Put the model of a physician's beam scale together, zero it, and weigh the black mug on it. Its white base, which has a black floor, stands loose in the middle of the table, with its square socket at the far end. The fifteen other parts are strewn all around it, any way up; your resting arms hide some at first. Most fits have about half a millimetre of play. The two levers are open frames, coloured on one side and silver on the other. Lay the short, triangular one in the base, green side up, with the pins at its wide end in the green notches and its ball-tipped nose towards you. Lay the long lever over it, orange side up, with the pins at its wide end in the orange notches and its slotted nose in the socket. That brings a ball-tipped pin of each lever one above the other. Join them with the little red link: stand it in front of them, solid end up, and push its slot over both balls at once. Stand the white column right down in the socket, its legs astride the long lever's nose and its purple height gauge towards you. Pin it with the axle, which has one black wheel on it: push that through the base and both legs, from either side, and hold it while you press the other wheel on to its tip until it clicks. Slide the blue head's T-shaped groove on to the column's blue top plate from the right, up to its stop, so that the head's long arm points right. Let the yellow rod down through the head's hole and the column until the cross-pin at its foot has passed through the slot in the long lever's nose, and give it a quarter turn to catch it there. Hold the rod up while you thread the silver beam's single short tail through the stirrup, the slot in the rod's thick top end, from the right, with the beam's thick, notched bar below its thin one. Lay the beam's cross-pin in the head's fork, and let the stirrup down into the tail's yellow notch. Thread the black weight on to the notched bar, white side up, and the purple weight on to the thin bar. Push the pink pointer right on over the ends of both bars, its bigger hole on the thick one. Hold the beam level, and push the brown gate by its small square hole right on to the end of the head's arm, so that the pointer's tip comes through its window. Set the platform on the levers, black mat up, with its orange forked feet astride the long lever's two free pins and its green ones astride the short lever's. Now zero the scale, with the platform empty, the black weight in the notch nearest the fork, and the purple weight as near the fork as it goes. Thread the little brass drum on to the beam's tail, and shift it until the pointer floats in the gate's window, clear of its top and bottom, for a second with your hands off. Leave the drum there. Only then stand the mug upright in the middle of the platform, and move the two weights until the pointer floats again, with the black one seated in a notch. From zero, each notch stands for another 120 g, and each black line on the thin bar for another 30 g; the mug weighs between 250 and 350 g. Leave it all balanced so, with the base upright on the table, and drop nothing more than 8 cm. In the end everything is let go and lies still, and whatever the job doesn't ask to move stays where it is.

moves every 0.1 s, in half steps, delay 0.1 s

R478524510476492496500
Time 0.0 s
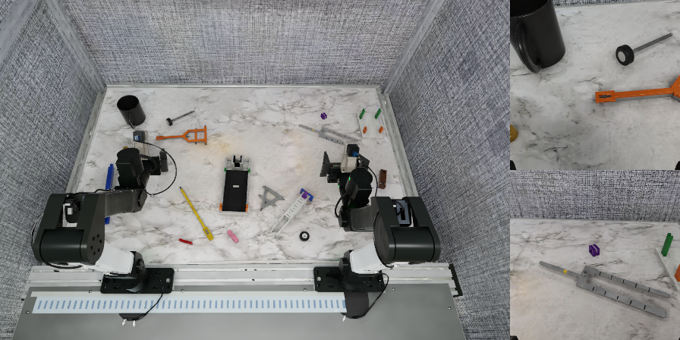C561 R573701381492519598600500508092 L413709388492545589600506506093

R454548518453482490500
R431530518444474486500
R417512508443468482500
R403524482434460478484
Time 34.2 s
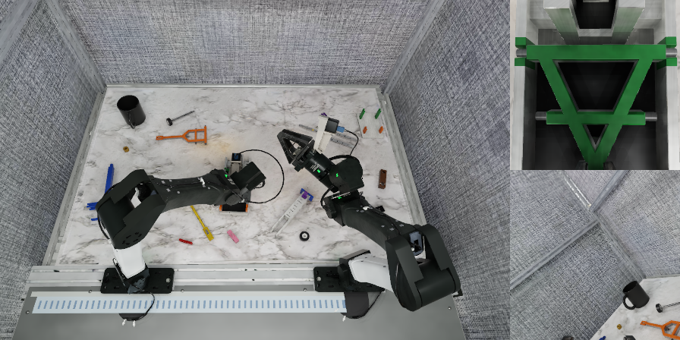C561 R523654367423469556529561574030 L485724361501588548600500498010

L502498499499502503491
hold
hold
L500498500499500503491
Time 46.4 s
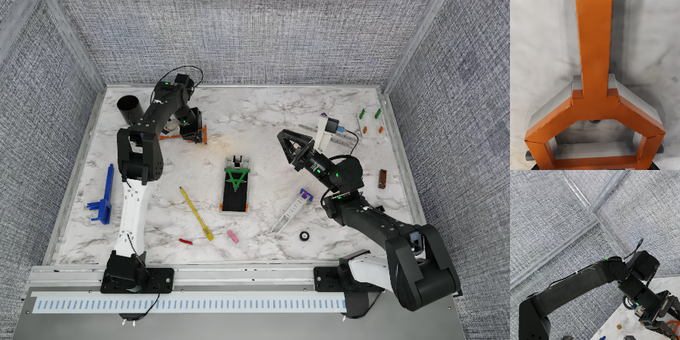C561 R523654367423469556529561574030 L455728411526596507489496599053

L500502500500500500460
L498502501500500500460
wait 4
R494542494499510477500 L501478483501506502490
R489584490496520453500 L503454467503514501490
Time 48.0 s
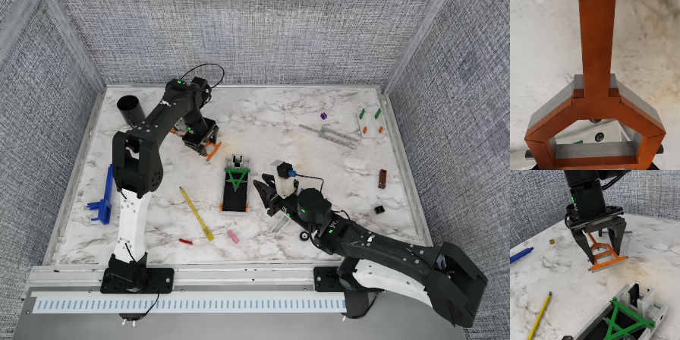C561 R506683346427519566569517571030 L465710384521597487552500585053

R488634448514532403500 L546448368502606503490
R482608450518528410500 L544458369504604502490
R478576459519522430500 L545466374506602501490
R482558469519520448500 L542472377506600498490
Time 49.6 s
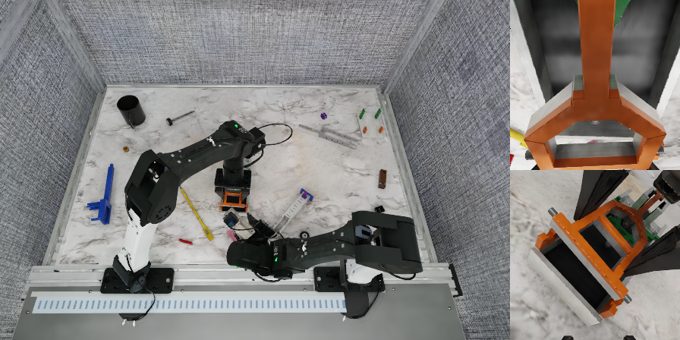C561 R496711330464552578570459559030 L483713347495596472600504497053

L498490504
hold
L498504501
L500504500
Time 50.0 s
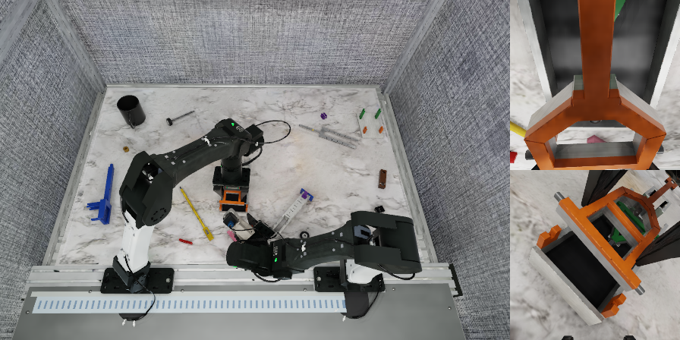C561 R496711330464552578569459559030 L483710348497597475600502497053

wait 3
L502508499496500500490
L501512497493500500490
L501516497490500499490
L503520498488500500490
L502526496487500501490
L504530495485500503490
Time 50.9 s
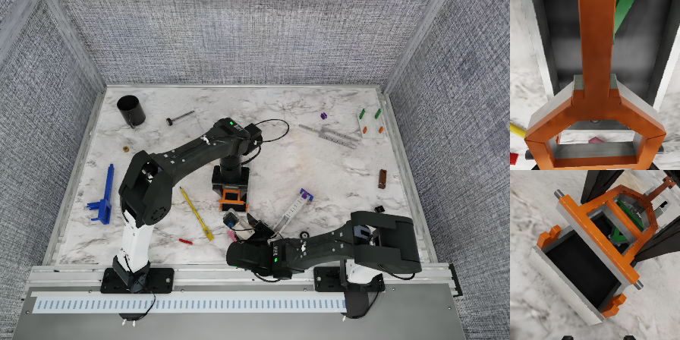C561 R496711330464552578569459559030 L482711348497597474600502497053

L505522497487500501490
L505514497490500499490
L505508497493500500490
L507506496493500500490
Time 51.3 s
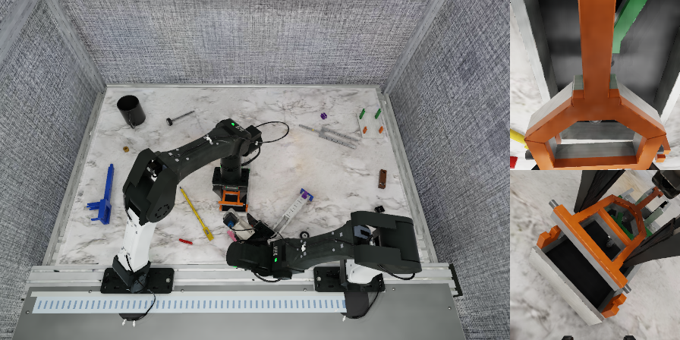C561 R496711330464552578569459559030 L482713348496596471600503497053

L507506496493500500490
L507506496493500500490
L505508497
L502508496
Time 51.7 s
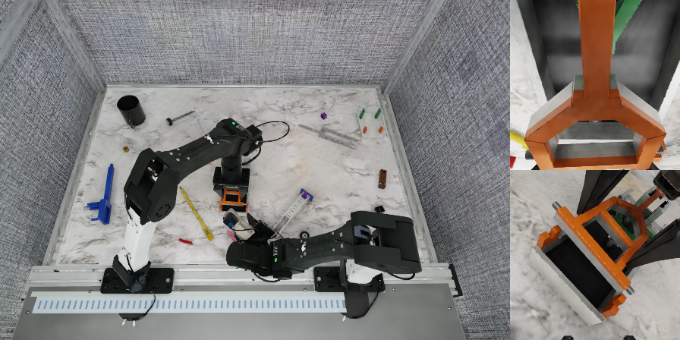C561 R496711330464552578569459559030 L483714348497595470600502497053

L501504497
L502500499
hold
L501502502
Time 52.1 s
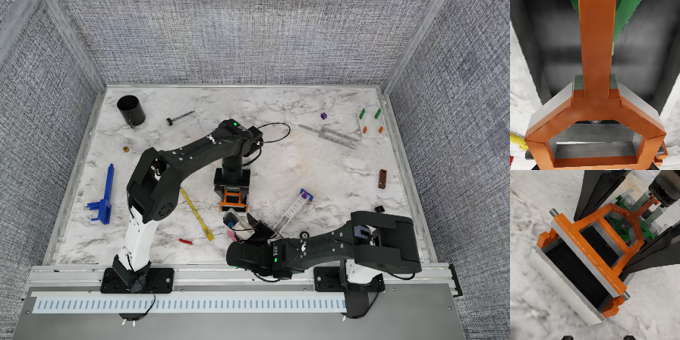C561 R496711330464552578569459559030 L483715348497595468600503497053

hold
L503504501
L503504501
L503506501
L503506501
L503508501
L503508501
L503508501
L504510500
L504510500
L504510500
L504508500
L503508501
L502506499
L503506498
L502506499
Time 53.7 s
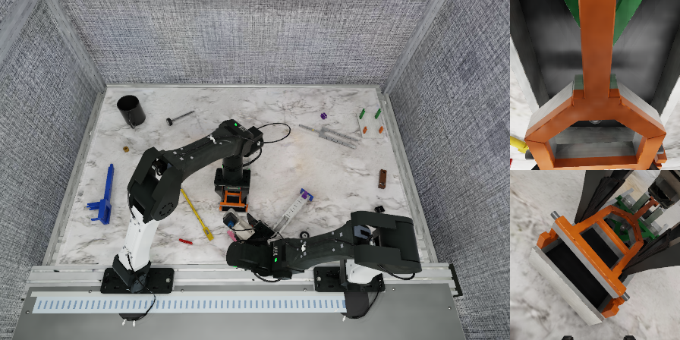C561 R496711330464552578569459559030 L483715348497595468600502497053

L501506497
L501506497
L501504497
hold
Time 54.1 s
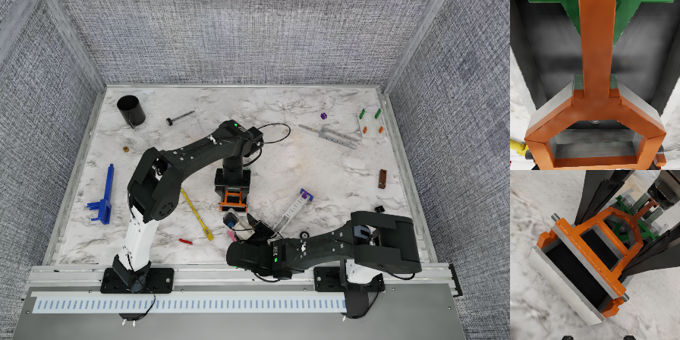C561 R496711330464552578569459559030 L483716348497595468600502497053

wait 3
L500502500
hold
L502502499
L502502499
L502502499
L503502498
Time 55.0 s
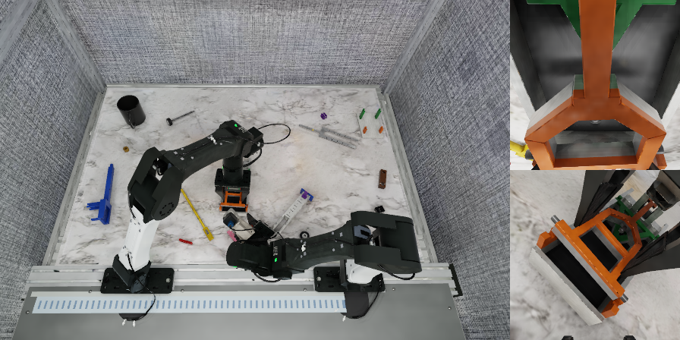C561 R496711330464552578569459559030 L484716348497595468600502498053

L503502498
L503504498
L503504498
L502502499
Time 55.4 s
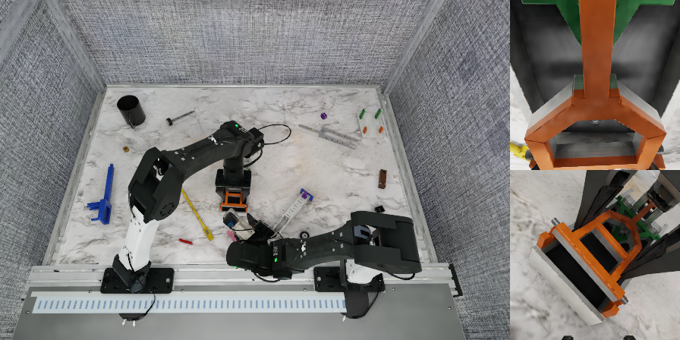C561 R496711330464552578569459559030 L484717348497595468600502498053

L502502499
L503502498
L503502498
L503502498
L503502501
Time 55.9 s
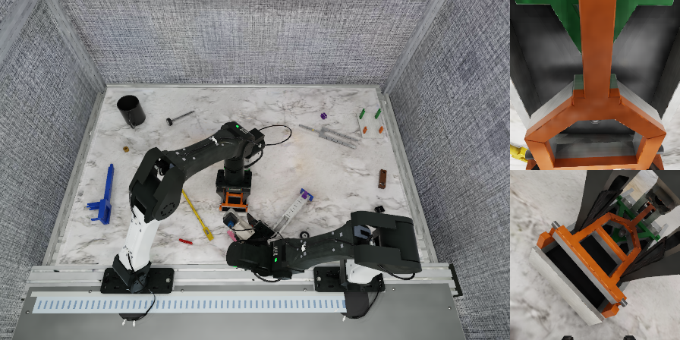C561 R496711330464552578569459559030 L484717348497595468600503498053

L503502501
L503504501
L503504501
hold
L503504501
L502504499
L500504500
L500504500
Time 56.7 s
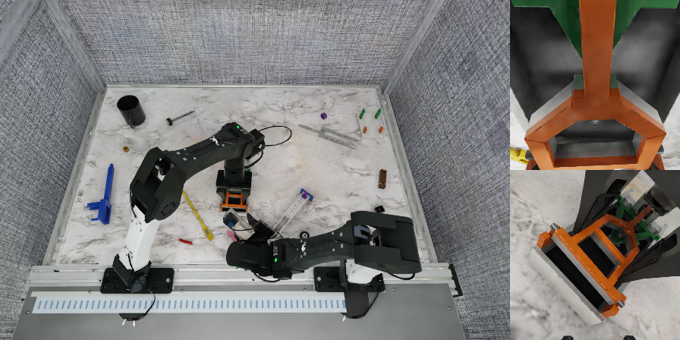C561 R496711330464552578569459559030 L484718348496595468600503498053

hold
L500502500
hold
hold
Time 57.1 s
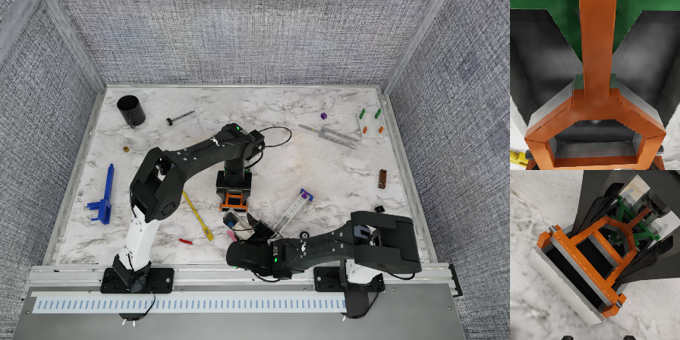C561 R496711330464552578569459559030 L484719348496595468600503498053

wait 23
L499492498
L497486499
L497480499
L497474499499500503490
L500466504503502501490
L501458509
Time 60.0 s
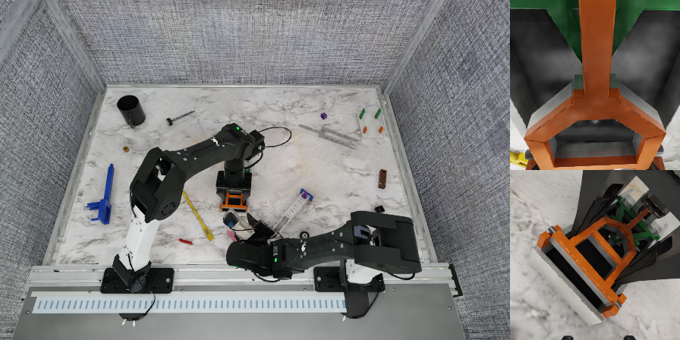C561 R496711330464552578569459559030 L484718348496595468600503498053

L500458514507502500490
L502456518509504499490
L504458521511504498490
L507458526513504499490
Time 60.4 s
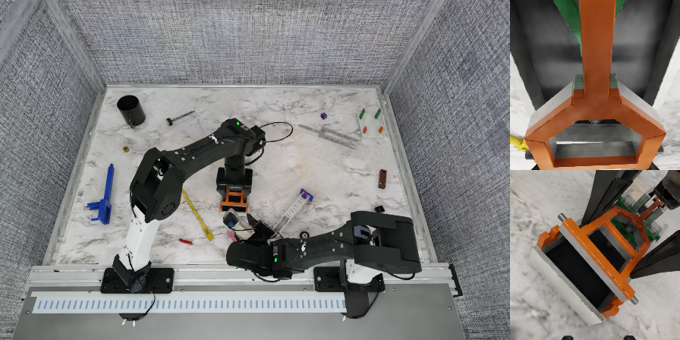C561 R496711330464552578569459559030 L485714348497595468600503497053

L508468528515504497490
L505478523512504500490
L500494514507504503490
L499502510507504503490
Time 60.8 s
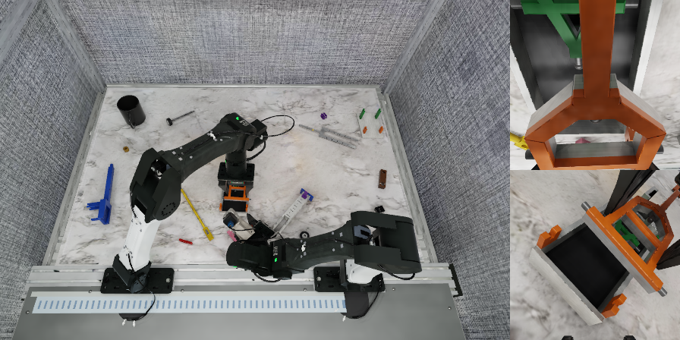C561 R496711330464552578569459559030 L487710351499596472600500497053

L499504510505504504490
L498504508505502504490
L498504508505502504490
L497504509505502504490
L498504508505502504490
L498504508505502504490
L498504508
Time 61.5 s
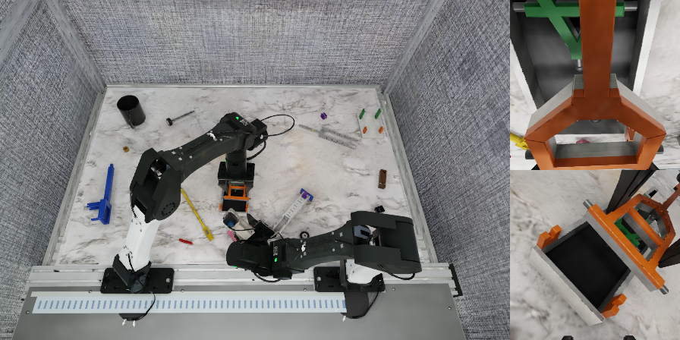C561 R496711330464552578569459559030 L487710351499596473600500497053

L500504507
L502504506
L503502505
L504502502
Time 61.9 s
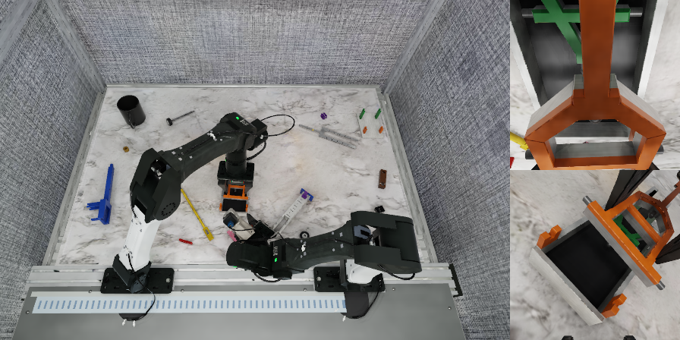C561 R496711330464552578569459559030 L486710352497597474600502496053

L504504502
L502506499
L500504500
hold
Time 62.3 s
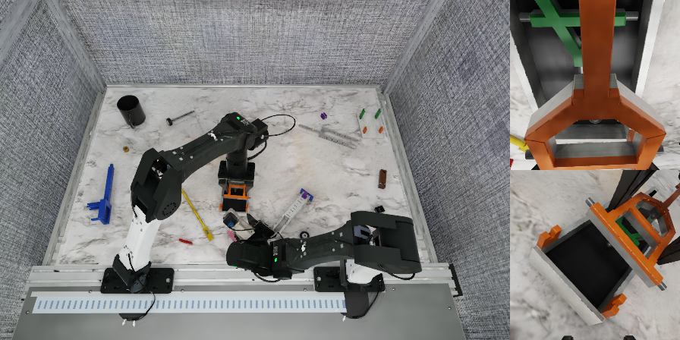C561 R496711330464552578569459559030 L487710352497597474600502496053

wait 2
L498502497
L496504493497500499490
L493508490
L490510488494498499490
